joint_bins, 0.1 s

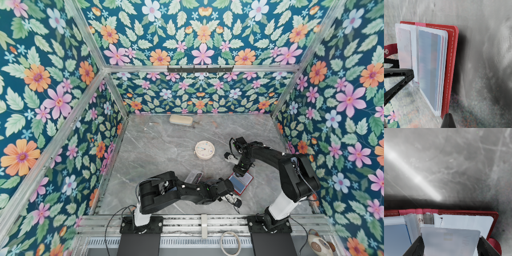R joints 19 98 58 -52 -1 -29, 256 -215 36, -6 0 -100, 74 -67 -5, 55. L joints -74 110 55 8 -17 65, 176 -121 40, 46 -54 -70, -55 45 -70, 0. Camera -110 62 911, 62 0 -78, 0 -100 0

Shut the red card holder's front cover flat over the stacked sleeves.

122 135 134 125 123 122 39 128 128 128 128 128 128 0
